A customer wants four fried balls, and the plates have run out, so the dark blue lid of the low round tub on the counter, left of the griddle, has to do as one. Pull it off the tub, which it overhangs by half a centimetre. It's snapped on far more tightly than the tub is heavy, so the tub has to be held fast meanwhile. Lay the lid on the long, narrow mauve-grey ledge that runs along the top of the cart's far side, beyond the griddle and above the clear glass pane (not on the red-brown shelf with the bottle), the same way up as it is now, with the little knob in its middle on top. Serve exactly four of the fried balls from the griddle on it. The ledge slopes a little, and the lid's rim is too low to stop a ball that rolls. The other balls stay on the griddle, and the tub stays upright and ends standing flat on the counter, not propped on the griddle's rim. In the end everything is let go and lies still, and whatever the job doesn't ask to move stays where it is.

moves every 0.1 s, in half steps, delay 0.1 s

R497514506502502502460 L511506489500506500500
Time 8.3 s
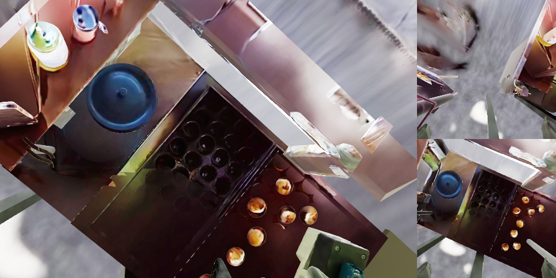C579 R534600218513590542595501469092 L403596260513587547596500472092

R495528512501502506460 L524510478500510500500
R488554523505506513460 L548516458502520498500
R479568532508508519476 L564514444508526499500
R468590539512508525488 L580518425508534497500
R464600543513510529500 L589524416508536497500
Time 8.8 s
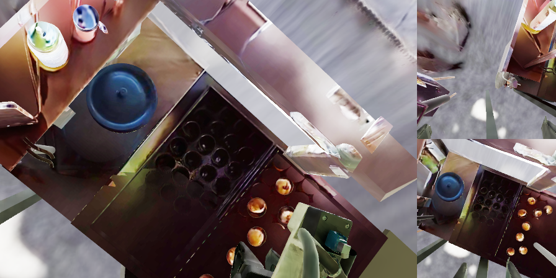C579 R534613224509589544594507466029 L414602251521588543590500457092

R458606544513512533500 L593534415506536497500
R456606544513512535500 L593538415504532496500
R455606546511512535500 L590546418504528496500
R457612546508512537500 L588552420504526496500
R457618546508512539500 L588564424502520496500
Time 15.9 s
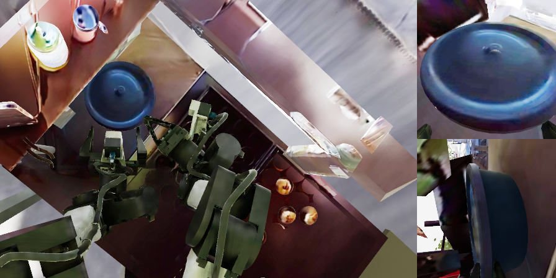C579 R509729265428525565518597482009 L492735260503537593600499498092

R498496500 L496522504497502506500
R498496500 L492522499497502508500
R498496500 L490522497497502508500
L488522497495502508500
L488522497495502510500
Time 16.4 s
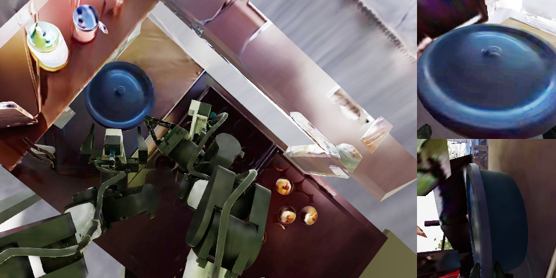C579 R509729265428525565518597483009 L493735261503536593600497498092

L488522497495502510500
L488520497497502508500
L486520497497502508500
L486520495495502508500
L486520495495502508500
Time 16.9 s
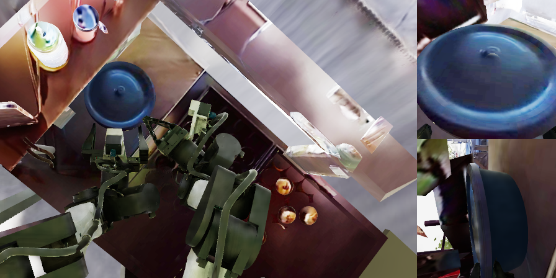C579 R509729265428525565518597483009 L493735262503536593600497498092

L486520495495502508500
L486520495495502508500
L486520495497502508500
R513498489 L486520495495502508500
R524498478 L486520495495502508500
R537496471 L486520495495502508500
R544498464 L484520496497502508500
R546500464503504494492 L480520498497500508500
R545500470501506490492 L469518505499498510500
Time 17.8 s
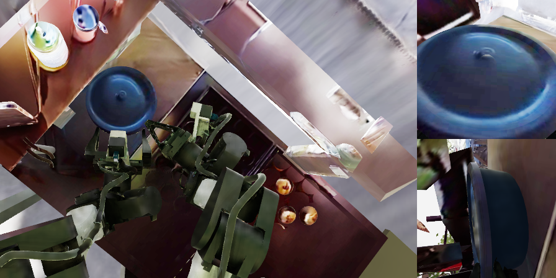C579 R511729261425525561517597482009 L496735260507537593600496495092

R538498480496506483492 L465518511499494510500
R538496486492508477492 L461518512499494510500
R535492489490510475492 L458516514501492512500
R533492489488510475492 L456518516501492512500
R533490491490510477492 L454516516501492512500
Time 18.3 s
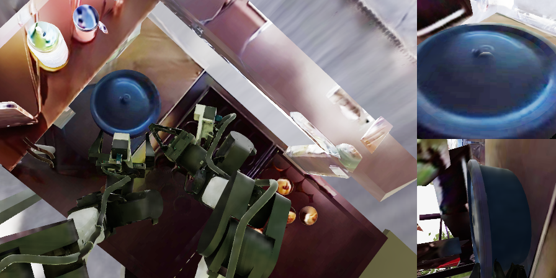C579 R512726260426533559524594478009 L498735259509538592600495493092

R531486493492510479492 L454516518501490512500
R531480493496510483492 L452516517501490512500
R531482493495510485492 L454516516501492512500
R530484501499508486492 L459518510501494510500
R530480505501508488492 L463518506499496510500
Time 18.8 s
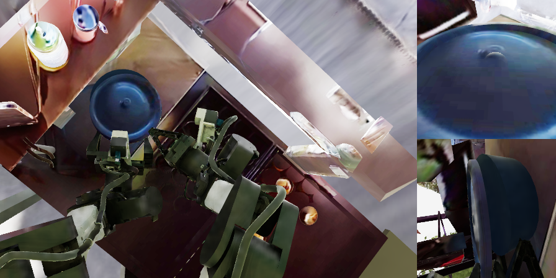C579 R511722257427537557524593471009 L496735261506537593600496496092

R533478513505508486492 L468518501499496510500
R535478515505508486492 L470518499499498510500
R535484515505506486492 L470518499499498510500
R533488513505506486492 L470518499499498510500
R533490513505506486492 L470518499499498510500
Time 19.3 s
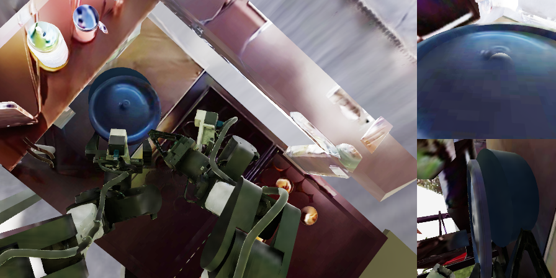C579 R511721256427537557524593471009 L496735261506537593600495496092

R533490515508506485492 L470518499499498510500
R533490515508508485492 L470518499499498510500
R529492515505506486492 L470518499499498510500
R517498510503504490492 L470518499499498510500
R508502503 L470518499499498510500
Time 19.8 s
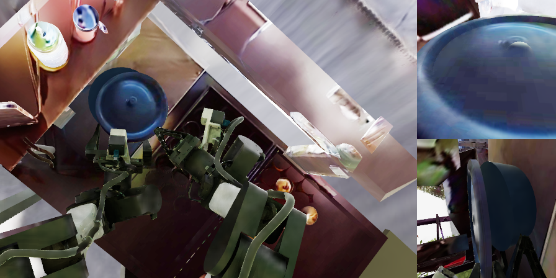C579 R515719258430539560528592473009 L496735261506537593600495496092

R502504500 L470518499499498510500
L470518499499498510500
L470518499499498510500
L470518499499498510500
L470518499499498510500
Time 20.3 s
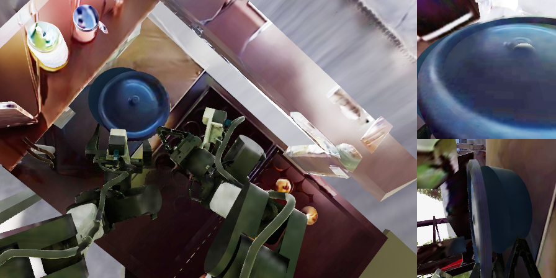C579 R515720259431540560530592473009 L496735261506537593600495496092

R500496498 L491506491499502506500
R500494498 L512496481500506500500
R502482498 L507488452500510500500
R504472500502502500492 L503478426500514502500
R506452499502504500492 L493464411495524506500
R507440495 L497450407489534507500
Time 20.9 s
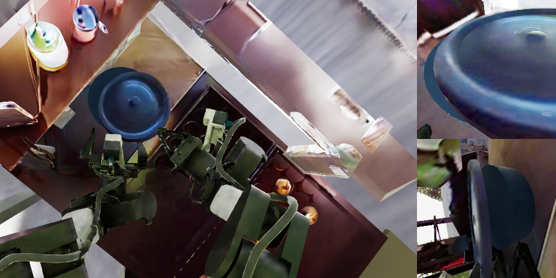C579 R515716258432540561530592473009 L491735255507537593600499493092

R509422489500512502492 L508446422487536505500
R513408485500518502492 L526440438486536501500
R513406465495532506492 L547440454491526493500
R515410453491546507492 L558438465495518487500
R511418445485556513492 L567438474500512480500
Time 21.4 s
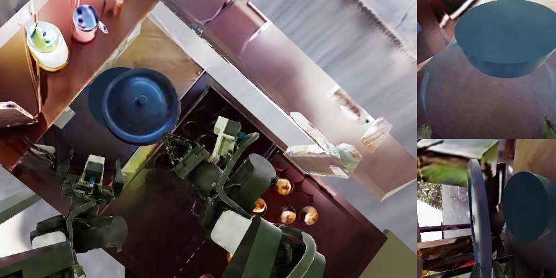C579 R518695253443537573532592478009 L482734245516547587597510477092

R509424447480560518492 L566440482502508478500
R508422461482562520492 L566440486502506478500
R508416475484564519492 L566440486502506478500
R507410489484566517492 L566440486502506478500
R502404496488564515492 L566440486502506478500
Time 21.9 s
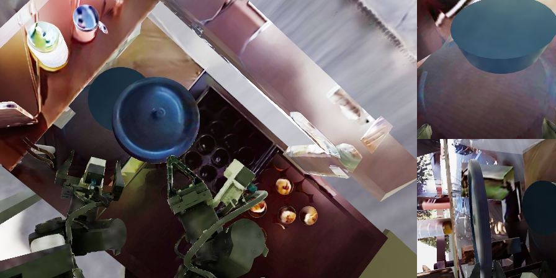C579 R517673244469537588518593467009 L483734244518548586596510475092

R506400503491566511492 L559444492504504478500
R510402505491568511492 L540458498504500482500
R515398508495570508492 L516478502501498492500
R523392512500572504492 L504492502
R539402534504576500492 L500496502
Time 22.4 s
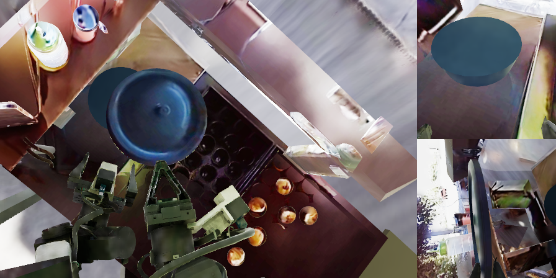C579 R511652243496542591502591458009 L491727242524545586596502473092

R552396561512578497492
R574432590519574494492
R584472603519570492492
R590524611515560491492
R583542613513550491492
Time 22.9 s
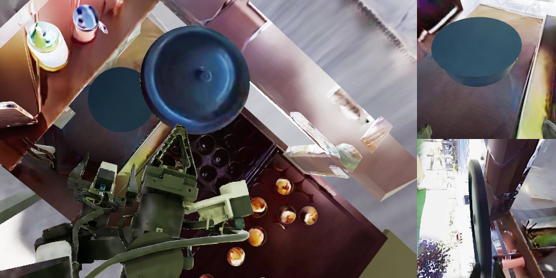C579 R521640260532529590493596472009 L491727242523545586596501473092

R573542600513540491492
R562536584511532491492
R550528561507526493492
R542522546505522494492
R531516531503516494492
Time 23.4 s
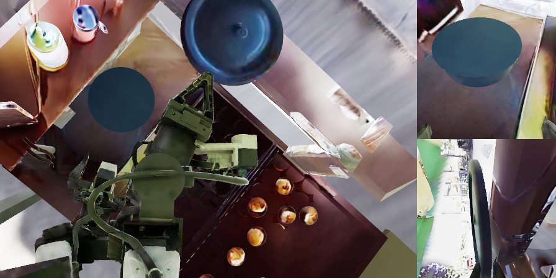C579 R529646276547520586494598480009 L491727242523545586596501473092

R524512522500514496492
R519512514498510498492
R515510512500510498492
R513514511498508498492
R513514511498508498492
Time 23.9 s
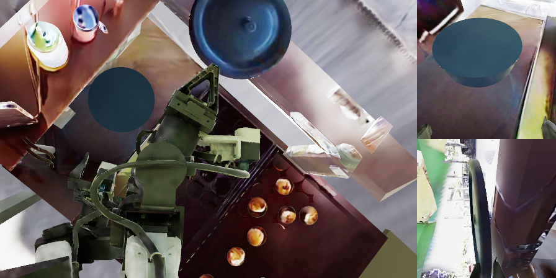C579 R531646278549519585494598482009 L491727243523545586596501473092

R511512511498508498492
R509510507498506498492
R506504503
R504502502
hold
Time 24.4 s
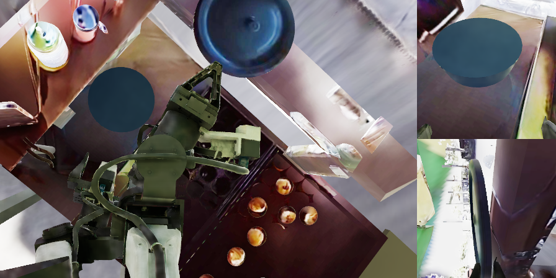C579 R532648279552519583495598481009 L491727243523545586596501473092

hold
hold
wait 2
R503512506
R507526513502500500492
R507536513502498500492
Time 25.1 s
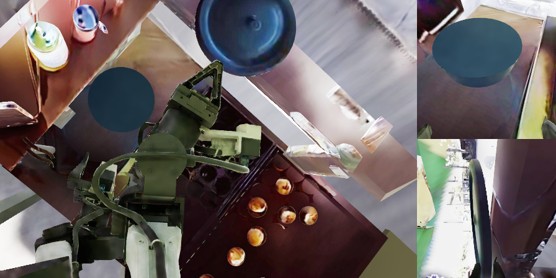C579 R533649280553517583495598483009 L491727243523545586596501473092

R505538509502498500492
R501530506
R497522506
R496514504
R496508504
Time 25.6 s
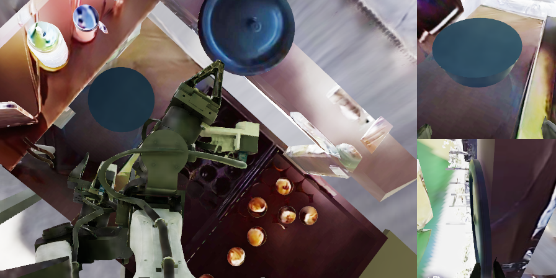C579 R535655281554516583495599484009 L491727243523545586596501473092

R494508501
R494508501
R494506501
R494506501
R494506501
R494506501
R496506500
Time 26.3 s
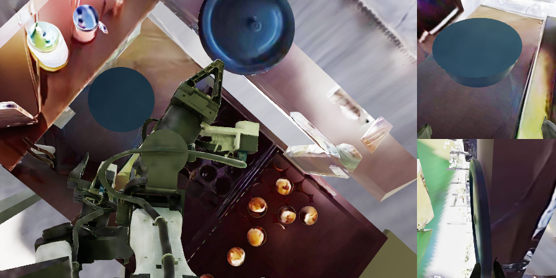C579 R534655282553516583495599484009 L491727243523545586596501473092

R496506500
R498506500
R498506498
R498506498
R498506498
R498506498
R498506498
R498506498
R498506498
R498504498
R498506498498500498526
R498506498498500498526
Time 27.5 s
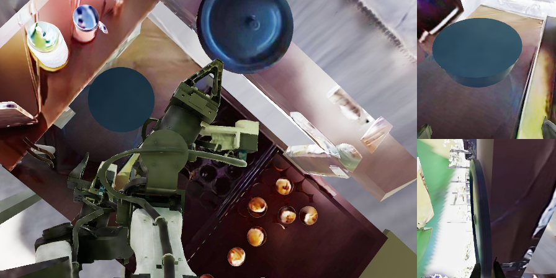C579 R534655282552516584495599484016 L491727243523545586596501473092

R500502498500500500518
R502492498
R499492494
R497492490
R492494479
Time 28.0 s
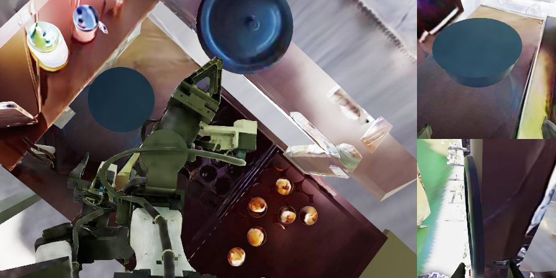C579 R534657281551517584495598483034 L491727243523545586596501473092

R489492473
R487488473
R484480478
R489472487506504499500
R497466492508506499500
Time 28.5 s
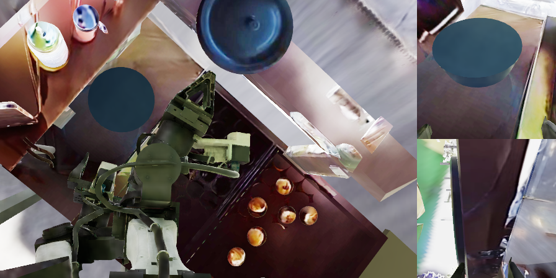C579 R531661276551520584496598479034 L491727243523545586596501473092

R500462496510506499500
R500462498510504499500
R500464500510504499500
R500464500510504501500
R500470500508504501500
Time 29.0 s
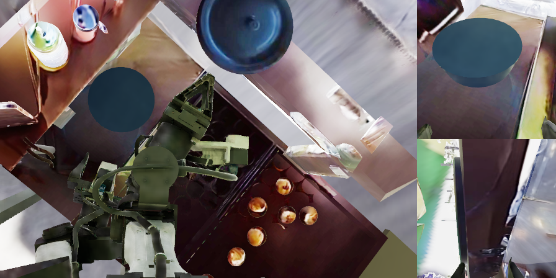C579 R531658276552518584496598482034 L491727243523545586596501473092

R500484498
hold
hold
hold
hold
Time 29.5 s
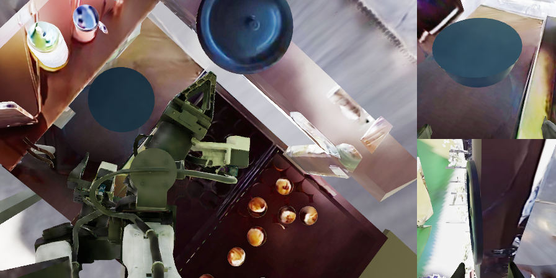C579 R531656276553516583495599484034 L491727243523545586596501473092

hold
R491502485493498505530
R485502470489498509531
R479508444479496510514
R477514425471494509500
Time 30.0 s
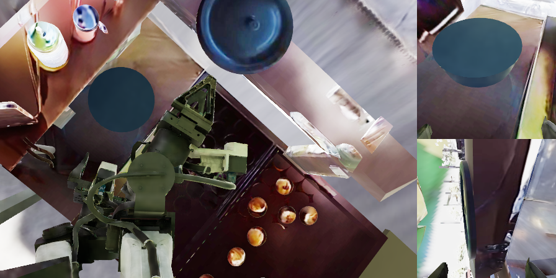C579 R529657271552524582492597476064 L491727243523545586596501473092

R494540417460486494500
R510556421458476478500
R520582424447466465500
R530590421442462456500
R531590427442456452500
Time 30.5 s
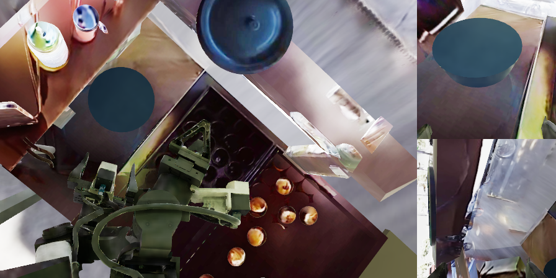C579 R532667252548541578506587450064 L491727243523545586596501473092

R531602425440452452500
R534616423436450454500
R536616423438446456500
R539616425442442460500
R541618428443438464500
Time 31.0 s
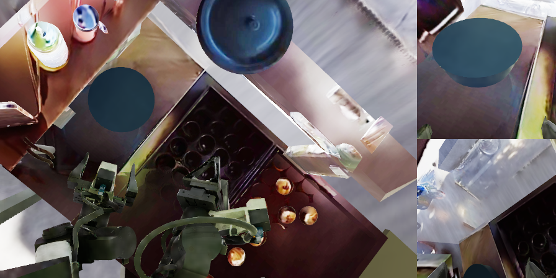C579 R543685236544555571540559430064 L491727243523545586596501473092

R543618432447436469500
R546614440453432471500
R555606453459430472500
R557608453460428474500
R557608453462426476500
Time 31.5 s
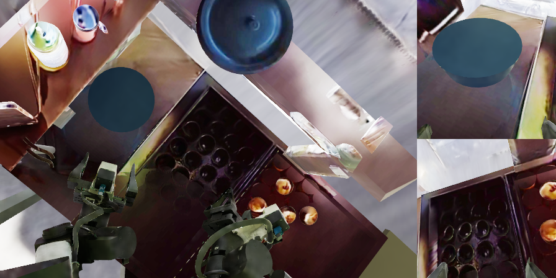C579 R558708219534573559567526430064 L491727243523545586596501473092

R561606454466426477500
R552592461472432477500
R543578468478440478500
R526560478483450484500
R518550484489462489500
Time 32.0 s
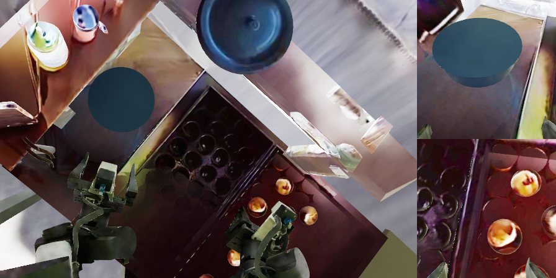C579 R570725210524583551588504452064 L491727243523545586596501473092

R509536491495472493500
R499530492496480498500
R492524495500486502500
R490522497502492504500
R490520497501494506500
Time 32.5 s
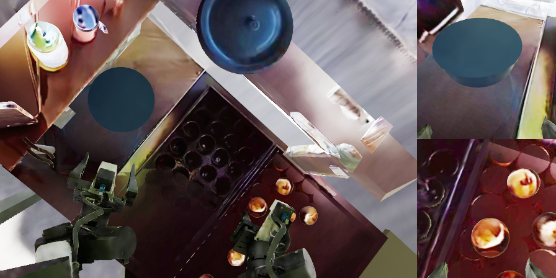C579 R573728209524583550592497462064 L491727243523545586596501473092

R488520497503496508500
R490518497503496508500
R490518497503496506500
R490514499501496506500
R492508501
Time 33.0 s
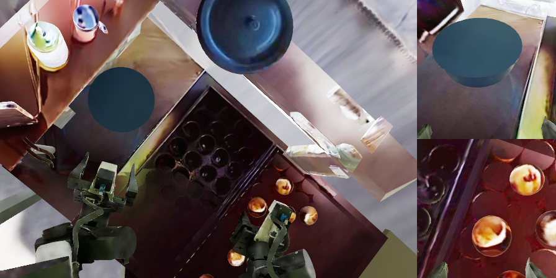C579 R572730208521584551593500463064 L491727243523545586596501473092

hold
hold
hold
hold
hold
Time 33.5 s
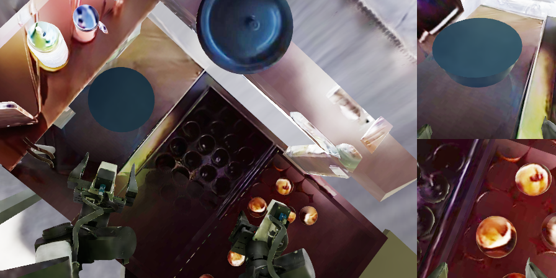C579 R571730208519584552593501464064 L491727243523545586596501473092

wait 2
R512520505
R521540512
R522552518
R516550522
R508534519
R504522517
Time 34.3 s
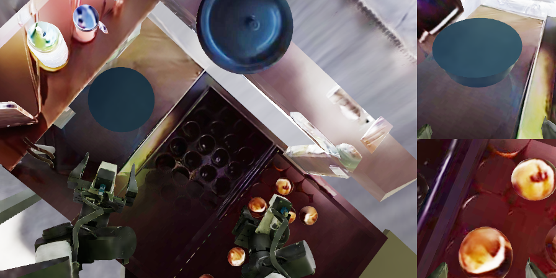C579 R576739211520583552593500464064 L491727243523545586596501473092

R499510512
R499504508
R498502504
R498502504
R498502504
R498502504
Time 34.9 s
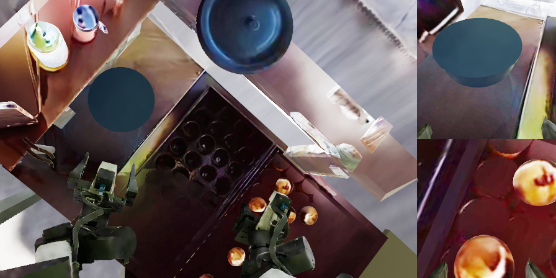C579 R576740212519583552593501464064 L491727243523545586596501473092

hold
hold
hold
hold
R500500500500500498466
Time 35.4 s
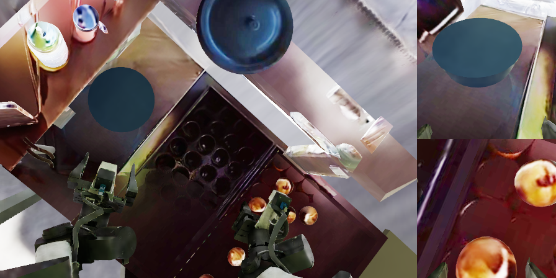C579 R576741212520584551593501463064 L491727243523545586596501473092

R500498502500500498466
R500498502500500498485
R500498500502500500492
R500498500502500500492
R500498500502500500492
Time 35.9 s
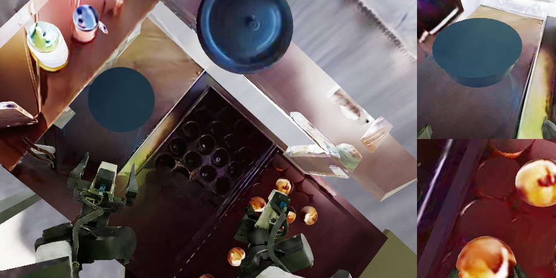C579 R576741213520584551593500463039 L491727243523545586596501473092

R500490500
R500482500
R498452502
R497422506
R500378516
R505350529507500493490
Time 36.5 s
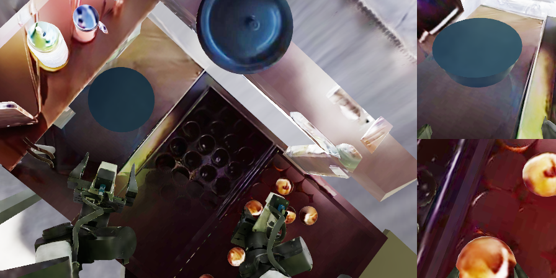C579 R573733211517585550593503463039 L491727243523545586596501473092

R490332537507500493490
R476326540505502492490
R463326547505502494490
R461328552507504495490
R458334560507506495490
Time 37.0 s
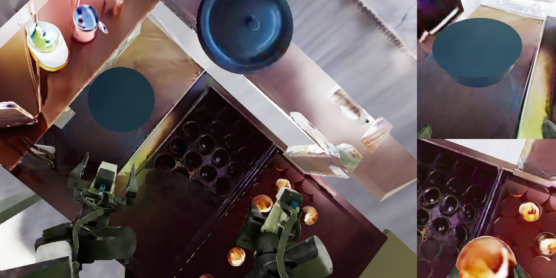C579 R566700221518583553594502466039 L491727243523545586596501473092

R454340564507508495490
R451346574507508493490
R454348582509510493490
R464346601511510491490
R471344614513512489490
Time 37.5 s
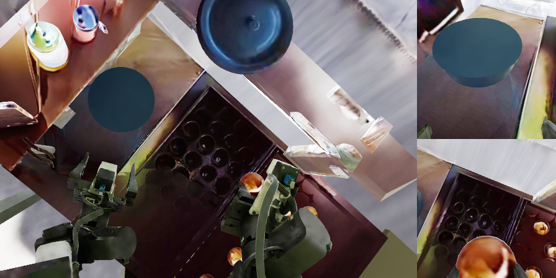C579 R551672236516583553595502468039 L491727243523545586596501473092

R470352624515512489490
R469358628513514491490
R471368634513514493490
R474386642511514493490
R478416647507512495490
